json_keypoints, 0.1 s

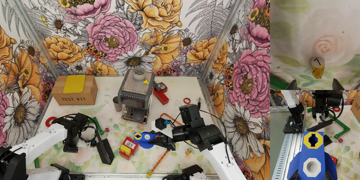R 119 -113 281, 2 90 -43, 100 -5 -5, 32. L 159 290 57, 1 26 -96, -100 0 -1, 51. Camera -124 -52 883, 64 1 -77, 1 -100 -1
{"right": {"points": [116.9, -220.9, 332.8, 93.2, -111.3, 282.8, 145.4, -113.8, 279.9]}, "left": {"points": [158.3, 258.4, 172.7, 123.9, 290.0, 56.6, 195.0, 290.2, 57.3]}}

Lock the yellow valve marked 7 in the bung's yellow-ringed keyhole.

{"right": {"points": [115.3, -229.9, 319.4, 104.1, -121.6, 268.1, 124.1, -121.0, 268.8]}, "left": {"points": [155.6, 260.2, 176.9, 119.0, 291.3, 61.1, 191.0, 292.1, 61.0]}}
